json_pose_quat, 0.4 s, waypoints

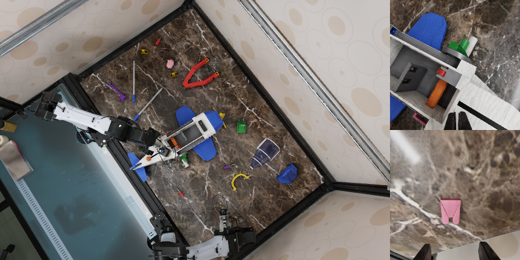R 203 -467 57, -12 -21 -97, 86 -51 1, 45. L 215 16 152, 35 -47 -81, -90 -40 -15, 3. Camera 262 -157 1346, 9 12 -99, 81 -59 0
{"right": {"position": [0.203, -0.467, 0.057], "rotation": [0.065, 0.862, 0.492, -0.105], "gripper": 0.045}, "left": {"position": [0.215, 0.016, 0.152], "rotation": [0.101, 0.785, -0.538, 0.290], "gripper": 0.003}}

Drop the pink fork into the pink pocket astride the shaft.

{"right": {"position": [0.192, -0.480, 0.012], "rotation": [0.049, 0.867, 0.488, -0.084], "gripper": 0.046}, "left": {"rotation": [0.100, 0.785, -0.538, 0.290], "gripper": 0.002}}
